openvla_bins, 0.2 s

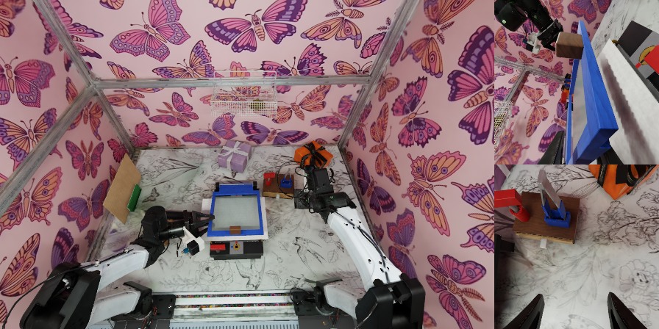R 216 123 812, -1 8 100, 100 -2 1, 60. L -128 203 770, 94 -14 30, -2 88 47, 30. Camera 888, -1 -63 -78

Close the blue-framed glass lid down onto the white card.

128 128 128 128 128 128 165 127 140 136 146 124 135 82
